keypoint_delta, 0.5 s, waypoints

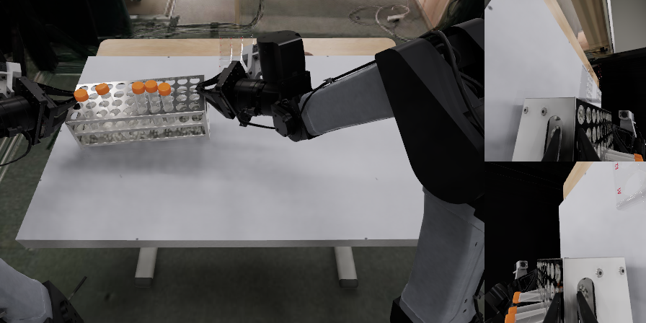R -67 455 483, -80 35 49, 40 92 -1, 16. L -308 464 465, 54 42 73, 47 -87 16, 18. Camera 570, 0 82 58, 100 0 0

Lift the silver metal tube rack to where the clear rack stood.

R471528488523496534519488534 L475525531534487469541481479
